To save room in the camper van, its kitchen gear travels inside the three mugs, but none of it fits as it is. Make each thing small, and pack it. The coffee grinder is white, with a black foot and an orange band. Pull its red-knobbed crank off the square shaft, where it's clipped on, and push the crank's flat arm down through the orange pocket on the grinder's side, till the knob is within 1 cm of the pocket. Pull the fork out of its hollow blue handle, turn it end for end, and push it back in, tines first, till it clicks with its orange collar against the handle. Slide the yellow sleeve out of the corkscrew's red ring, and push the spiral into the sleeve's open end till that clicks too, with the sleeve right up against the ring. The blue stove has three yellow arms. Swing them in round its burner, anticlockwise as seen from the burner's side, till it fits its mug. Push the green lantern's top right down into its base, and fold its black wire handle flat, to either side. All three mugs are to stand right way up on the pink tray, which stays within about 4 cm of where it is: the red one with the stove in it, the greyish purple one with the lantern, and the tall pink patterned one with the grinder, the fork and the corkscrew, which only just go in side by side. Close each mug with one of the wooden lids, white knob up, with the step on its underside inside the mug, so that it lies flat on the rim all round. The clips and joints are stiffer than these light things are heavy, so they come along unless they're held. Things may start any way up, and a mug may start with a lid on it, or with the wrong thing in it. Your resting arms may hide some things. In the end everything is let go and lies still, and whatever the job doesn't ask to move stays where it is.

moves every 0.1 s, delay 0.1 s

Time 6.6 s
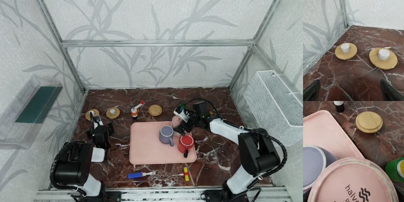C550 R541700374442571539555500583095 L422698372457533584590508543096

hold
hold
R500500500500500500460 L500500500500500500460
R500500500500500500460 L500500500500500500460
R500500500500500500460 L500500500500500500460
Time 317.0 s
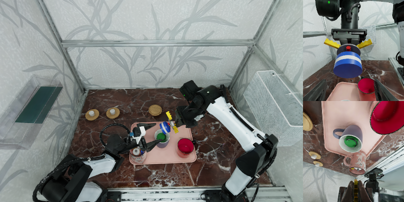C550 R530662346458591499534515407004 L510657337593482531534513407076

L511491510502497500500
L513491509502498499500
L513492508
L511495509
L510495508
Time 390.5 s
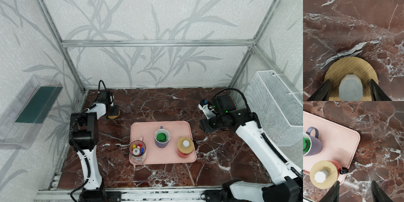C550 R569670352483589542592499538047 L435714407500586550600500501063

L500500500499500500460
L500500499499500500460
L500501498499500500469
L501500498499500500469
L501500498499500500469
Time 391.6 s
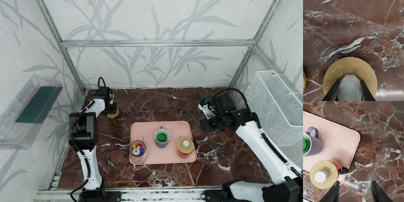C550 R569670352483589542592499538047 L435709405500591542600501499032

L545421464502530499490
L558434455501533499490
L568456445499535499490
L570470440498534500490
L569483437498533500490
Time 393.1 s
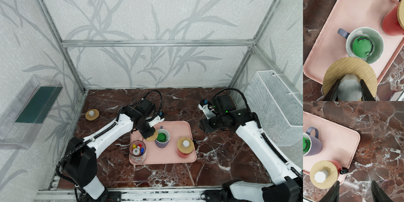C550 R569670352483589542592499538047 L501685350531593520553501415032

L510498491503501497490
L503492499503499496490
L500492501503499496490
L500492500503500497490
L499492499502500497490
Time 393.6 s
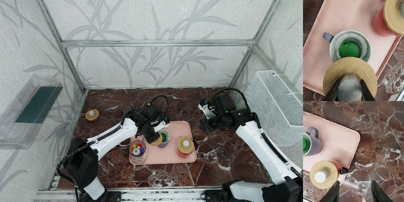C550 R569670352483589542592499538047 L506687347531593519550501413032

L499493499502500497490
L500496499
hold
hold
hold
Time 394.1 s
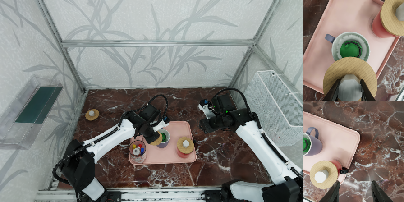C550 R569670352483589542592499538047 L506685346534592522550502413032

hold
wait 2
L511504505
L521506511
L530508516
L534506519
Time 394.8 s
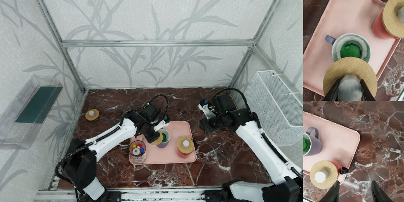C550 R569670352483589542592499538047 L507687348533592521551501414032

L529502515
L519502510
L511505506
L507509504
L506512503
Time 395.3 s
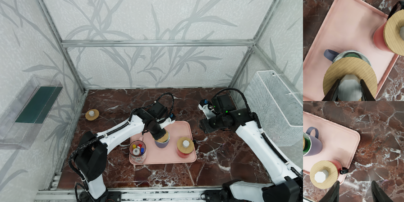C550 R569670352483589542592499538047 L515688352535591521551500414032

L508513503
L510513503
L511511503
L510507503501500501490
L508502504503500498490
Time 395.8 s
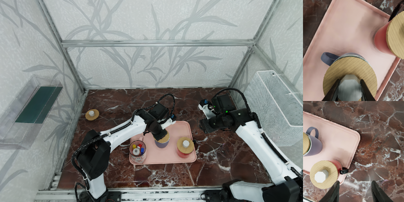C550 R569670352483589542592499538047 L516691353535592520551500414032

L508501504505500496490
L507502504505500495490
L506502503505500494490
L506503503504501494490
L506503502504501494490
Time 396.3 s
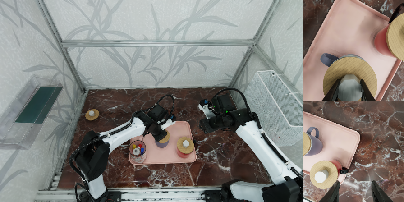C550 R569670352483589542592499538047 L517692353538590523551501414032

L505503501504501495490
L502503499502501497490
L500503498
L500502498
L500502498
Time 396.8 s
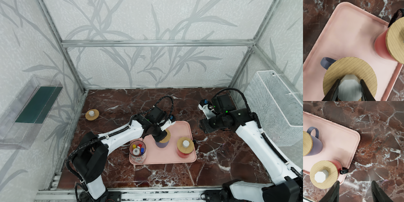C550 R569670352483589542592499538047 L518693353543586527551501414032

L500502498
L500503498
L500502498
L500502498
L500502498
L500502498
L500502498
L500502498
L500502498
L500502498
L500502499
L499502499499500500531
L499502499499500500531
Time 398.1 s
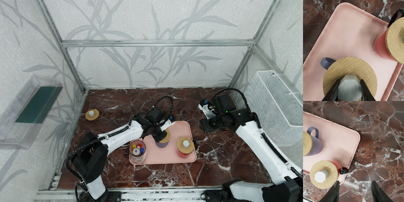C550 R569670352483589542592499538047 L518693353543586527551501414033

L500502499499500500527
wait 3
L490489494499500502500
L480479486497500504500
L468462489500492502500
L460446498504483499500
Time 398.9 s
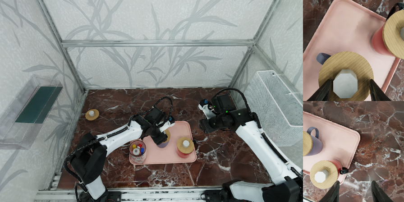C550 R569670352483589542592499538047 L515692350542588523550499414061

L444449512508474496500
L430463521509468496500
L417485527507465497500
L415497530506466498500
L417501534507467498500
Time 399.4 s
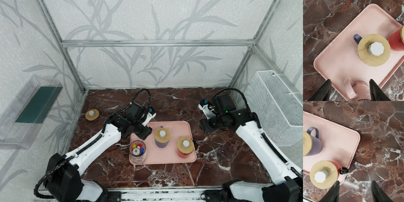C550 R569670352483589542592499538047 L491679354535584542575502434061

L420499538509468497500
L421499541511468497500
L420499542512469497500
L420501543513469498500
L419502544513469498500
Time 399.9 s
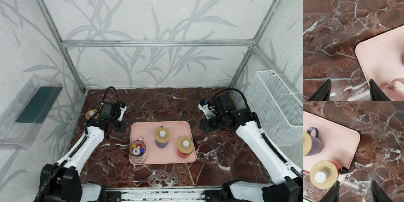C550 R569670352483589542592499538047 L457684366515581556596502471061

L420507546513468499500
L419511546512468499500
L421514545512468500500
L421515544512467500500
L428516545512468501500
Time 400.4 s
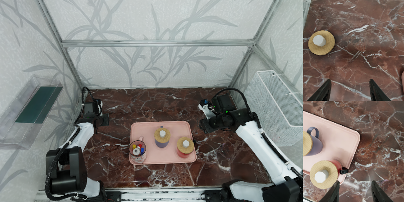C550 R569670352483589542592499538047 L426693379492577563599501512061

L433515546512469502500
L448511547512476503500
L460510544511482503500
L474500532510488503500
L482491522509492503500
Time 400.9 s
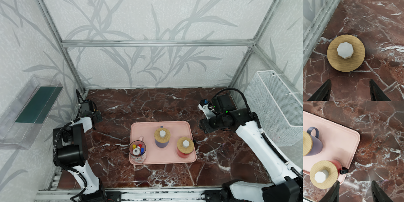C550 R569670352483589542592499538047 L408707391475576560592501539061

L486484515508494503500
L488483513507495503500
L489485511506495503500
L489486510506496502500
L491489509505496502500
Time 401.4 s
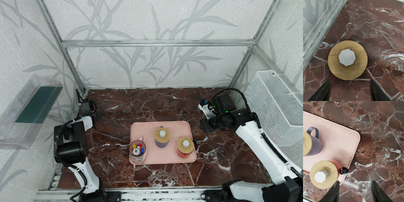C550 R569670352483589542592499538047 L406707394472574561591500542061

L493493505503497501500
L497498502
hold
L500503499
L501503499
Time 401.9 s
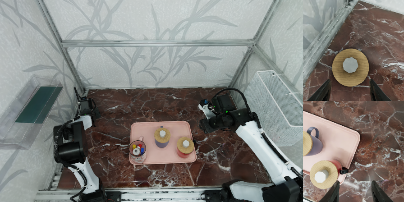C550 R569670352483589542592499538047 L404704396468570564589499545061

L501503499
L501502499
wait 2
L497508507
L494513514500501500500
L494512514
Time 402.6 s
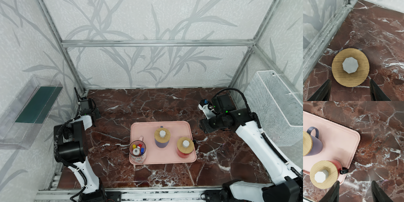C550 R569670352483589542592499538047 L404705396468571563589500545061

L495510513
L496505512
L496504514503502501500
L496504512
L498504509
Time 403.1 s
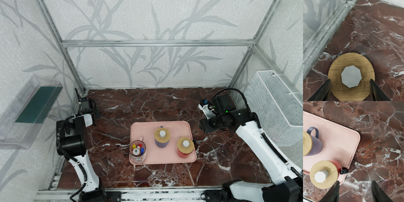C550 R569670352483589542592499538047 L401711400468572562589500546061

L498503509
L499502509
L499503510
L499503509
L500501507
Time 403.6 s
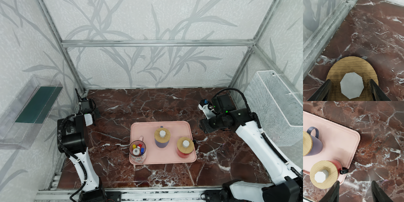C550 R569670352483589542592499538047 L400713402467571562588500547061

L501499504
L502498503
L502498503
L502498503
L502498502
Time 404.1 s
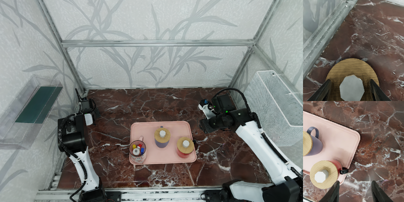C550 R569670352483589542592499538047 L399714403467571563589500546061

L501499502
hold
hold
hold
hold
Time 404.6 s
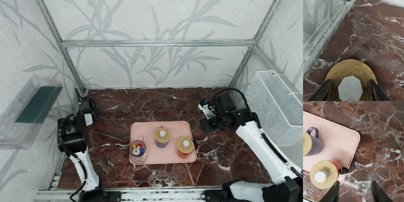C550 R569670352483589542592499538047 L400714404468570564590500545061

hold
L500500500499500499460
L500501499499500499460
L500501499499500499460
L501503497498500500467
L501502498499500500467
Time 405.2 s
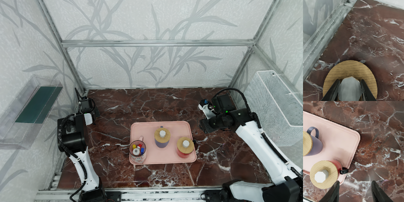C550 R569670352483589542592499538047 L399713404469570564590499544034

L501502498499500500467
L502491494496500499490
L503479490494500498490
L514461493493505498490
L524443497494510499490
L543426501498518500490
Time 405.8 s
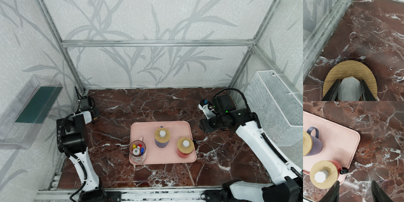C550 R569670352483589542592499538047 L400711403471576559590501543034

L559419501502523501490
L575429486501527501490
L581441473499529500490
L578455457498529500490
L574466446497529500490
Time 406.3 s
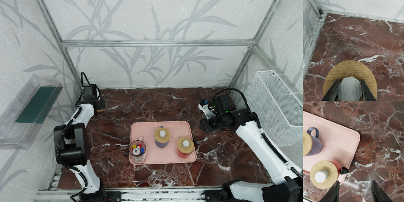C550 R569670352483589542592499538047 L423685402489575566599501516034

L569478433496529501490
L566483429496529501490
L560489423497528501490
L556493420497528500490
L549499416497527500490
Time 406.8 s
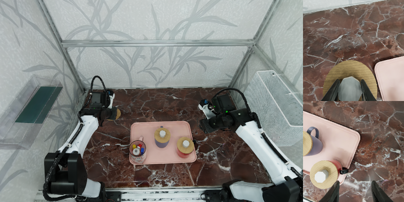C550 R569670352483589542592499538047 L448676377511577563598502480034

L544503415497526500490
L538507415497525501490
L534510416497523501490
L529510421498521500490
L526511426499519500490
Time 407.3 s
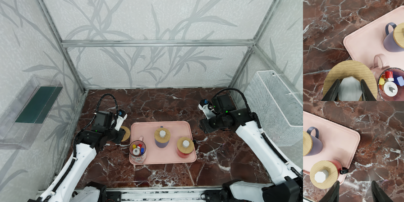C550 R569670352483589542592499538047 L464676346529578555587502450034

L523508436499516500490
L521507443499514500490
L510506465498506501490
L501508483
L494507496498496501490
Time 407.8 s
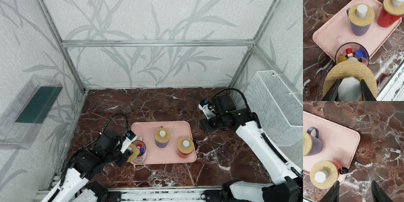C550 R569670352483589542592499538047 L475677323543577547572502430034

L495506499499496501490
L496505499
L497504499
L498504499
hold
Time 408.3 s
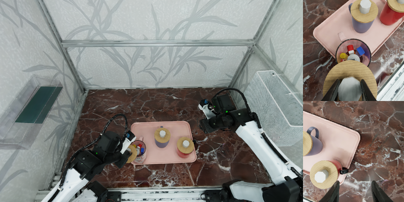C550 R569670352483589542592499538047 L474678323540579547574502433034

hold
L501498500
L501498500
L501498500
hold
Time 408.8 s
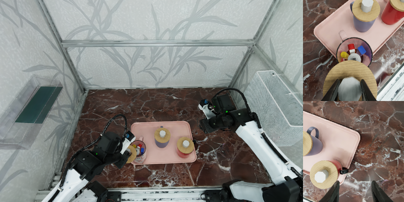C550 R569670352483589542592499538047 L473679323540579547575502434034

hold
L511501509
L522502518
L529502525501500499490
L529501528
L524493526505498496490
L515491519505498496490
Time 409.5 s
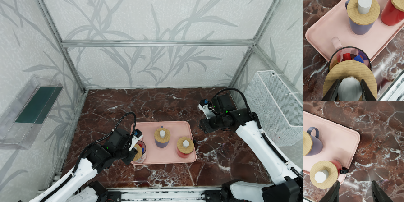C550 R569670352483589542592499538047 L481683328539581543573501432034

L509494513505499496490
L505498509504499497490
L504503507503499498490
L504504507
L506502508
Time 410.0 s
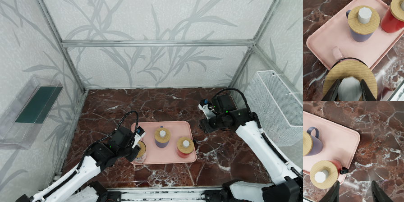C550 R569670352483589542592499538047 L484683331541579546574502432034

L508500509
L506499507502499498490
L504500505503499496490
L503501504504499495490
L503502504505500494490
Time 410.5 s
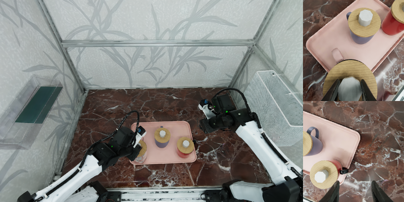C550 R569670352483589542592499538047 L485684332541578548574502433034

L502502503504500495490
L502502502503500495490
L501502501503500495490
L500503500502500495490
L499503499501500496490
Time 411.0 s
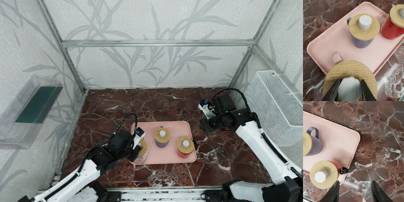C550 R569670352483589542592499538047 L485684333546571553574502433034

L498503498
L498504498
L498504499
L499504499
L499504499
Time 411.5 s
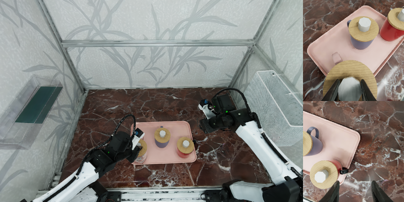C550 R569670352483589542592499538047 L485684333548569555574501433034

L499504499
L499504499
L499504499
L499504499
L499504499
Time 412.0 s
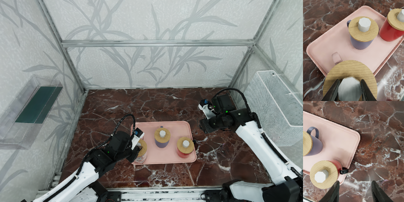C550 R569670352483589542592499538047 L485684333548569554574500433034

L499504499
L499504499
L499504499
L499504499
L499504499499500502515
L499504499499500502515
L499503499499500501514
L500497500
L499497499
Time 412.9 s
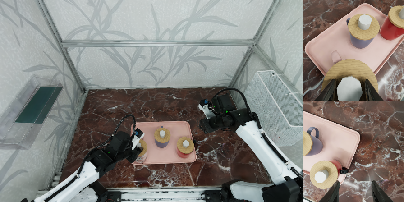C550 R569670352483589542592499538047 L485686333548570553574500433047

L499497499
L491490491497499503500
L482483482494499505500
L474463487494494505500
L471443497497489504500
L463444523498481503500
L454457541497475503500
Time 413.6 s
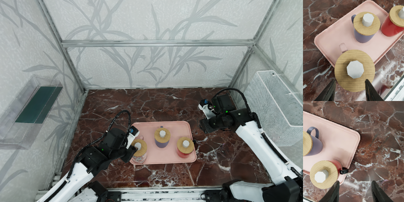C550 R569670352483589542592499538047 L478674330542574552578500438047

L447478551494473504500
L450489550492477504500
L458486544495483503500
L464478539499488501500
L481478526503495500500
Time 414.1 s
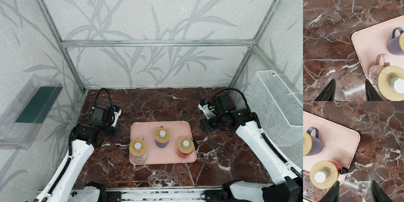C550 R569670352483589542592499538047 L458669347517583553595500470047

L493483514504500499500
L502488505503503499500
L504488505504503499500
L504487506504503499500
L504487507505503499500
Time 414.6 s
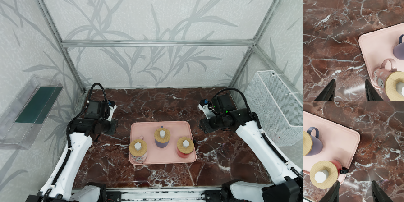C550 R569670352483589542592499538047 L452667352514584553597500476047

L504489506504502500500
L502494505503501500500
L501496504
L500498503
L501498502
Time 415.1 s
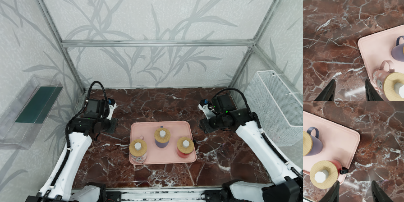C550 R569670352483589542592499538047 L453664353515582555597500474047

L500499502
hold
hold
hold
hold
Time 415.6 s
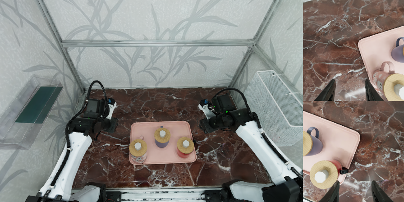C550 R569670352483589542592499538047 L453664354515581556597500474047

hold
hold
hold
hold
hold
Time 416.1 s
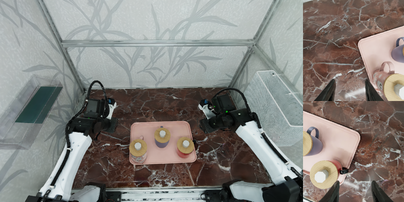C550 R569670352483589542592499538047 L453664354515581556597500474047

hold
hold
hold
hold
hold
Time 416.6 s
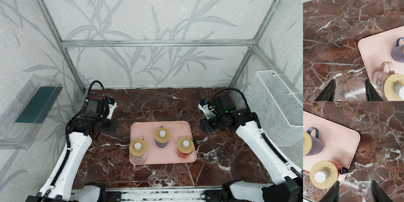C550 R569670352483589542592499538047 L453664354515581556597500474047

done
